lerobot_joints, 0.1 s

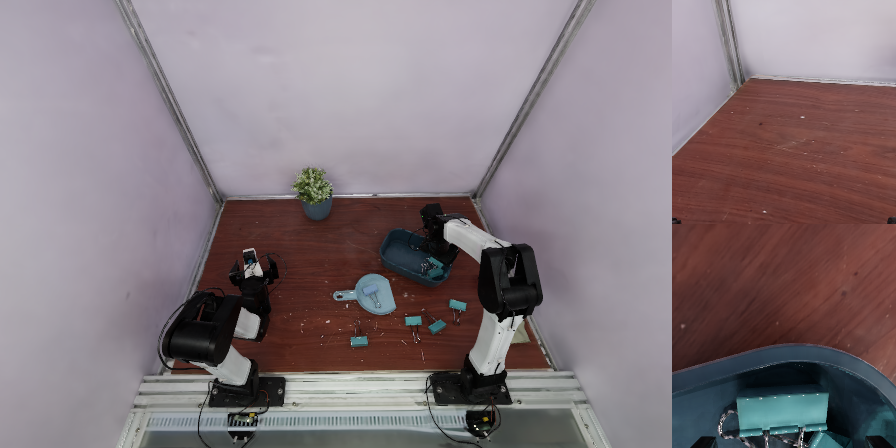R joints 10 110 81 -50 21 52, 399 -304 63, 20 -33 -92, -72 -69 8, 61. L joints -7 90 10 73 -26 2, 354 333 119, 94 32 -12, 31 -95 -9, 87. Camera -122 53 874, 64 1 -77, -1 -100 -1
{"right_j1.pos": 9.6, "right_j2.pos": 110.2, "right_j3.pos": 80.5, "right_j4.pos": -50.1, "right_j5.pos": 20.7, "right_j6.pos": 52.0, "right_grip.pos": 70, "left_j1.pos": -7.0, "left_j2.pos": 90.3, "left_j3.pos": 10.3, "left_j4.pos": 72.9, "left_j5.pos": -26.1, "left_j6.pos": 1.7, "left_grip.pos": 100}

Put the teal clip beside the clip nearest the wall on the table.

{"right_j1.pos": 9.8, "right_j2.pos": 110.4, "right_j3.pos": 80.2, "right_j4.pos": -49.7, "right_j5.pos": 20.7, "right_j6.pos": 51.8, "right_grip.pos": 71, "left_j1.pos": -7.0, "left_j2.pos": 90.3, "left_j3.pos": 10.3, "left_j4.pos": 72.9, "left_j5.pos": -26.1, "left_j6.pos": 1.7, "left_grip.pos": 100}
